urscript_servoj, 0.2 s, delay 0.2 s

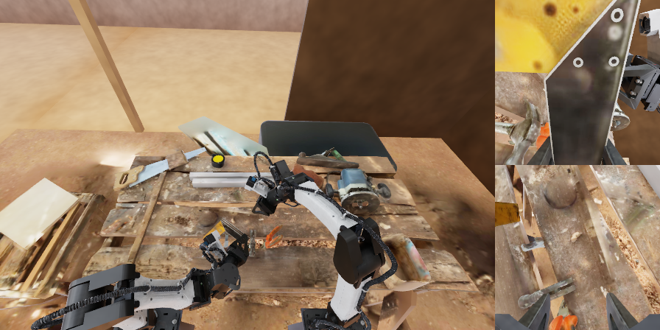R joints 25 109 90 -50 -30 -33, 360 -52 146, 7 58 -81, 90 -39 -20, 50. L joints -72 88 27 40 -47 -82, 229 6 139, 90 -38 -24, 5 -45 89, 39. Camera -42 4 869, 65 -2 -76, 0 -100 3
servoj([0.4325, 1.9047, 1.5744, -0.8800, -0.5195, -0.5742]) # right
rq_move(119) # right
servoj([-1.2542, 1.5350, 0.4785, 0.6996, -0.8258, -1.4333]) # left
rq_move(150) # left

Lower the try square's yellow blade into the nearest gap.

servoj([0.5136, 1.8614, 1.5266, -0.8478, -0.4982, -0.4984]) # right
rq_move(122) # right
servoj([-1.2403, 1.5878, 0.4124, 0.8263, -0.8175, -1.4261]) # left
rq_move(255) # left
